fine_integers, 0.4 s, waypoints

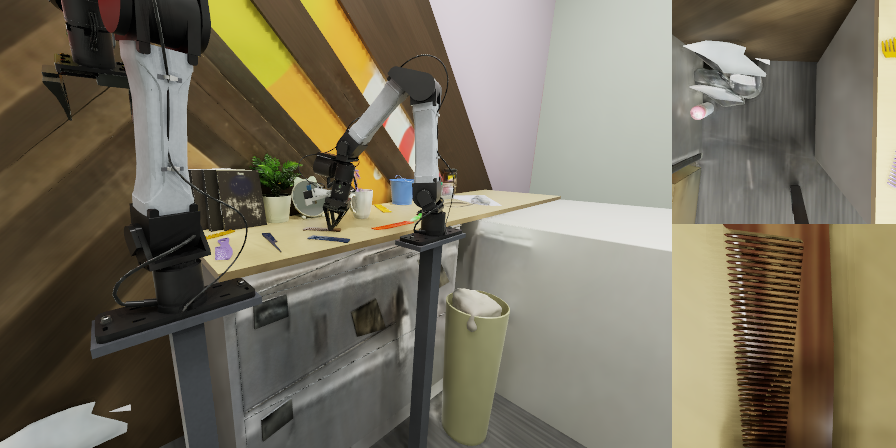R 277 -182 21, 18 14 -97, 63 -78 0, 55. L 273 358 309, 44 0 -90, 0 -100 0, 92. Camera -448 375 230, 77 -60 -22, -62 -79 -1
27675,-18156,2081,-28745,-10164,-3276,5478,27321,35809,30870,30555,51,7120,9220

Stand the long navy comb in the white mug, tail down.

28060,-17811,3859,-28687,-10170,-3446,5566,27336,35807,30897,30549,51,7144,9220
